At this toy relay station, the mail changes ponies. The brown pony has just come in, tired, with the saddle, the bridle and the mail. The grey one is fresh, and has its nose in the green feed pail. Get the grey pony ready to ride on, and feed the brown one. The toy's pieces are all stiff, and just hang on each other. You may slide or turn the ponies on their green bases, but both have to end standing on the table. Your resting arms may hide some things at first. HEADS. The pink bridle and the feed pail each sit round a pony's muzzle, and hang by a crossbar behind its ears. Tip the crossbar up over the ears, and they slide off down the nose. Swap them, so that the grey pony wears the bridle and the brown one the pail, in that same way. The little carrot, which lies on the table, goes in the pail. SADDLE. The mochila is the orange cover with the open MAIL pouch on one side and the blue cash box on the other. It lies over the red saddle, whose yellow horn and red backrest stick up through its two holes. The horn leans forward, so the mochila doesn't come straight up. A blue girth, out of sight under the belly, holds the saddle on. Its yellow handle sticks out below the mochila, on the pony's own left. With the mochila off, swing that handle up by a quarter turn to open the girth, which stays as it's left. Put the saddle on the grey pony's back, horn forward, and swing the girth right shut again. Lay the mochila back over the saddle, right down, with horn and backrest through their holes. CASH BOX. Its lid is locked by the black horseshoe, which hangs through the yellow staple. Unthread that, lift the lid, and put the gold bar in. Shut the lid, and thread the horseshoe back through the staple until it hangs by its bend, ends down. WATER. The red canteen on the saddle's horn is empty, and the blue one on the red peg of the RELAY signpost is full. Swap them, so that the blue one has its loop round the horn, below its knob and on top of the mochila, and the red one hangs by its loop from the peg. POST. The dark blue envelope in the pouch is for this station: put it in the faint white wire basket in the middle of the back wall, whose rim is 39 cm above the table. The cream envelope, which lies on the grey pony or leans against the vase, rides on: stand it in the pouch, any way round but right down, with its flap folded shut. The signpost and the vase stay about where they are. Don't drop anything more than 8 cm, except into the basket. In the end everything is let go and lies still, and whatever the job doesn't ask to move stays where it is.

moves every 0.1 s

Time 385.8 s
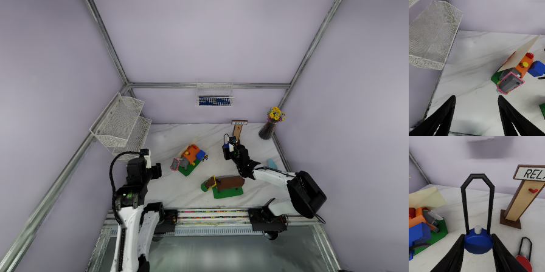C551 R537681376469540586595504532041 L435663333491564576599501511071

R476489467488498495490
R483487474492499497490
R485488474491500497490
R484493472490500495490
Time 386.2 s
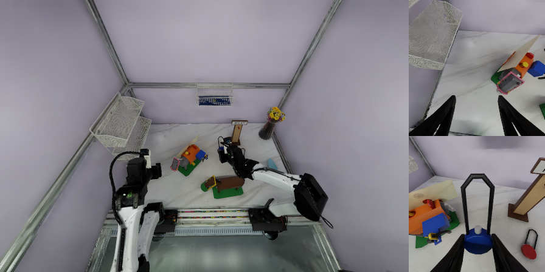C551 R529678368467550580593504536041 L435663333491564576599501511071

R476493467488499494490
R482493475491500495490
R485499476490501494490
R484505474488501492490
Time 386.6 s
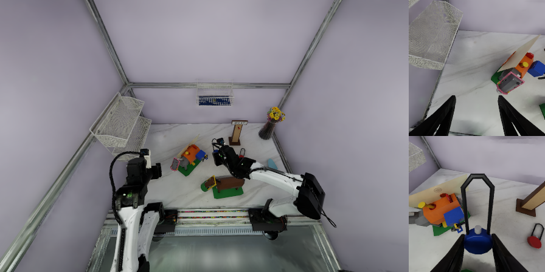C551 R520675360466559574592505538041 L435663333491564576599501511071

R476504469486499491490
R482501475490499494490
R484504476489500493490
R484508475488500492490
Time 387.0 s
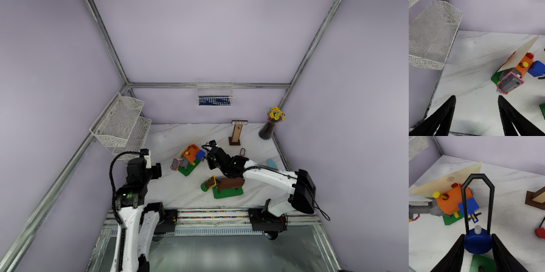C551 R511676352467569565591505541041 L435663333491564576599501511071

R474508472486498491490
R480506476489499493490
R481510477488499493490
R479514477486498492490
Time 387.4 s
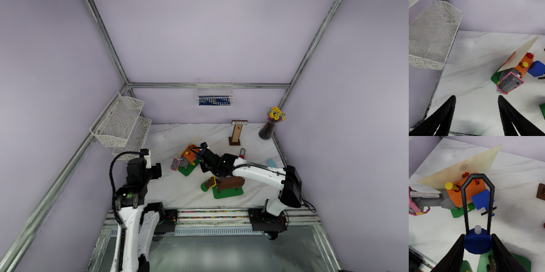C551 R502678346471578556591504542041 L435663333491564576599501511071

R470516476484497491490
R479514479488497493490
R483516486488498493490
R486515493489498493490
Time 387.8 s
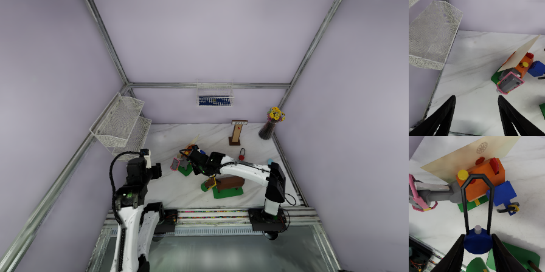C551 R492682342474586545590504544041 L435663333491564576599501511071

R480513499490498494490
R484514499491498494490
R493511501493499495490
R498506504496499496490
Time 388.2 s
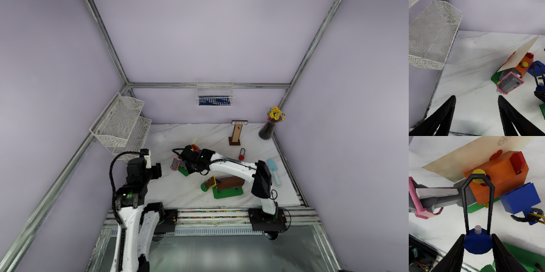C551 R485686343476590538589504545041 L435663333491564576599501511071

R501502507498500497490
R501501509
R500502508
R500504507
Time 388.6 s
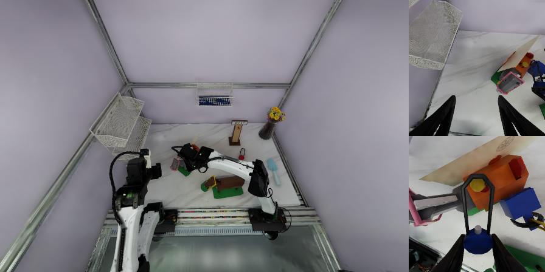C551 R484686346477590537590505544041 L435663333491564576599501511071

R500504507499498498490
R500503507499498498490
R501502505499498498490
R502501502500498498490
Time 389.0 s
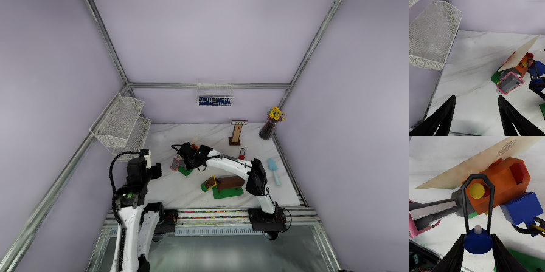C551 R483687348477590537590505544041 L435663333491564576599501511071

R503501500500498497490
R503501499500498497490
R503501499500498497490
R503501499500498498490
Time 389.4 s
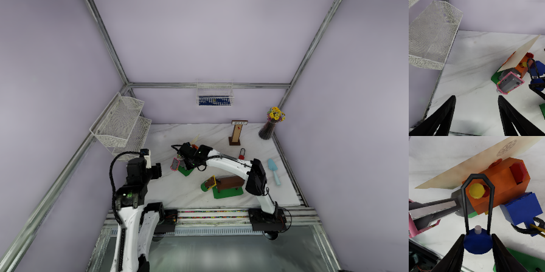C551 R483687348477590536590505544041 L435663333491564576599501511071

R503501500
R502501500
hold
hold
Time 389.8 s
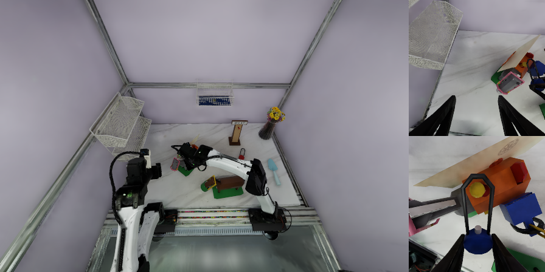C551 R483687348478590536589504546041 L435663333491564577599501511071

R498502505
R494503509
R492508512
R492512511
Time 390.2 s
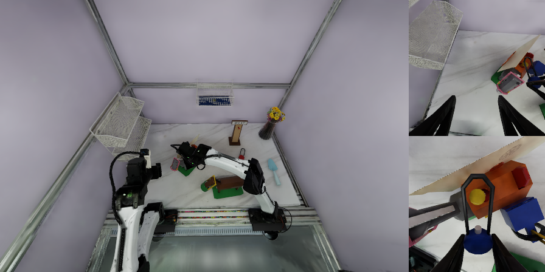C551 R482689350479591536589503545041 L435663333491564577599501511071

R496513505501500501490
R497510502502500503490
R498512499505500504490
R498507498507500506490
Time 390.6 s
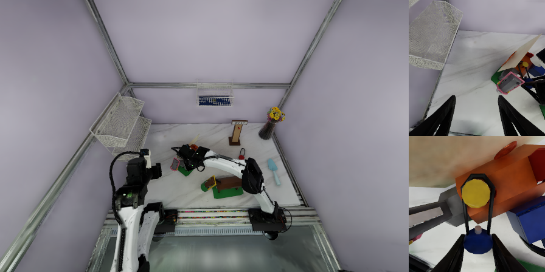C551 R482695350479591536589502546041 L435663333491564577599501511071

R497498499509500507490
R499498501510501507490
R500499503512502507490
R500500502513502507490
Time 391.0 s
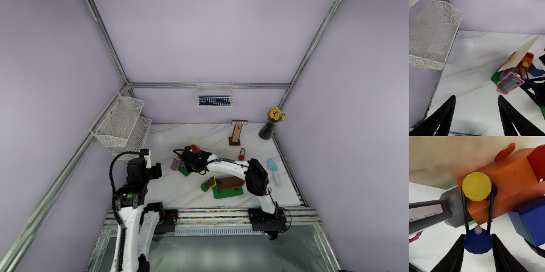C551 R482697350473586543588504547041 L435663333491564577599501511071

R500500504510502505490
R501499506506502503490
R502498505503502501490
R501498503
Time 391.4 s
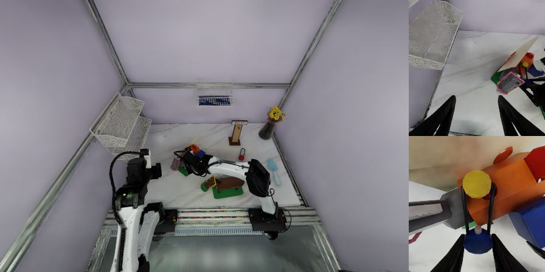C551 R482698351471583547589504546041 L435663333491564577599501511071

R501498503
R501498503
R501498503
R501498503
R501498503
R501498502
R501498502
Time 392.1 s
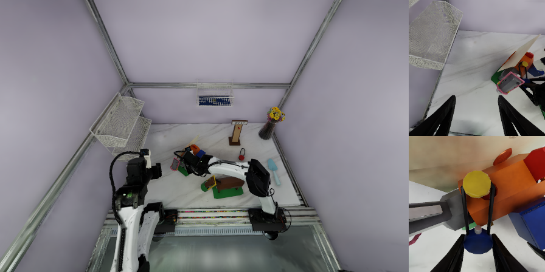C551 R482698351471583548589504546041 L435663333491564577599501511071

R501498501
R501498501
R501498501
R501498501
R501498501
R501498501
R501498501
R501498501
R501498500
R501498500
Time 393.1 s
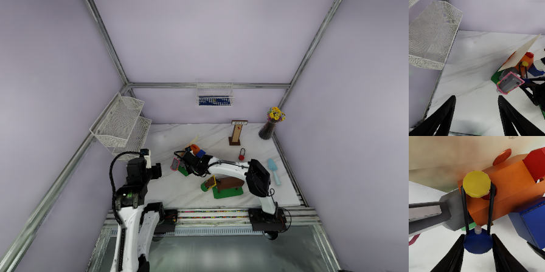C551 R482698351472582549589503546041 L435663333491564577599501511071

hold
hold
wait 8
R499500499500499500522
R499500499500499500522
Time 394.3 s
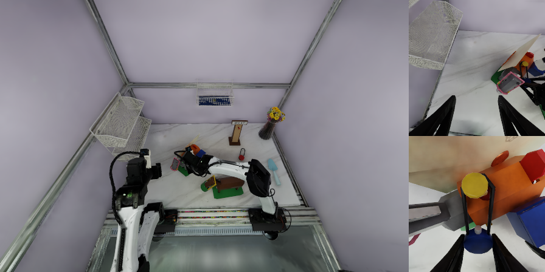C551 R482697352472582550589503545052 L435663333491564577599501511071

R499500499500499500521
hold
hold
R499501499
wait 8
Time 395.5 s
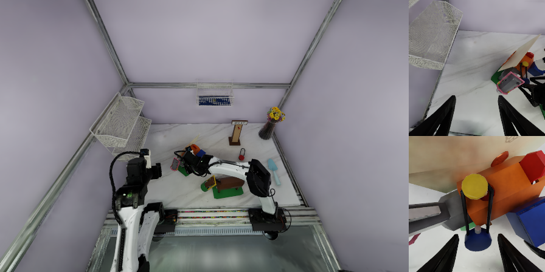C551 R482697352472582550589503546063 L435663333491564577599501511071

R501494495
R503488492
R507476486499501501500
R510466482
R521467481498502500500
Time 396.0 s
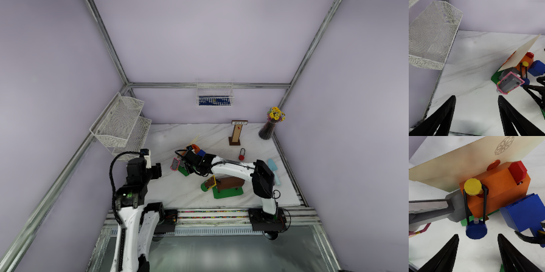C551 R485690349471582550589504546063 L435663333491564577599501511071

R531472483496503499500
R536481488495504498500
R543493493493505497500
R546501498491506497500
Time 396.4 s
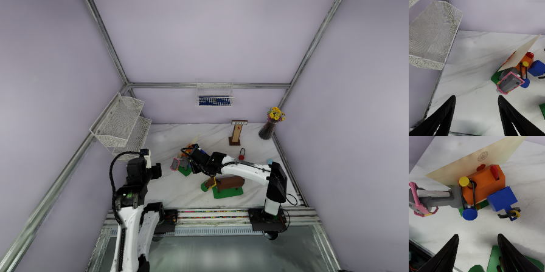C551 R495682345471583548590506544063 L435663333491564577599501511071

R550505502490508497500
R535504501492506498500
R532505501492506498508
R534509503491507498508
